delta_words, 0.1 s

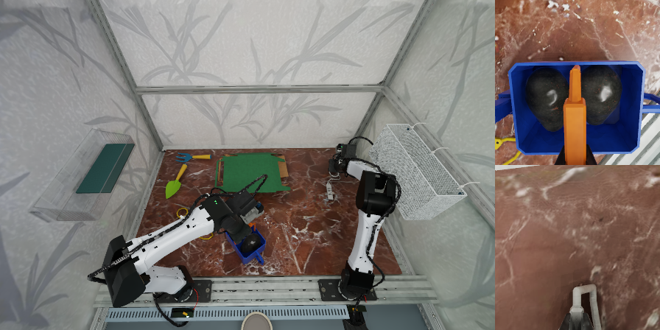R 467 853 715, 8 77 64, 99 0 -13, 9. L -24 728 299, 24 96 17, 59 -1 -81, 12. Camera 882, 0 76 65, 100 1 0

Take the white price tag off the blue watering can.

R down 1 near 1 tipaway 0 open 28 L right 6 away 3 cw 1 tipright 1 open 22
